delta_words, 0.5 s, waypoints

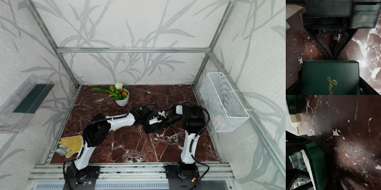R 120 894 415, -78 61 -16, 60 80 10, 0. L 74 872 409, 54 84 11, 19 0 -98, 85. Camera 905, 0 77 63, 100 0 0

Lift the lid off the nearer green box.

R left 3 up 1 tipaway 0 L left 1 up 38 away 1 tipaway 3 tipright 3 close 3
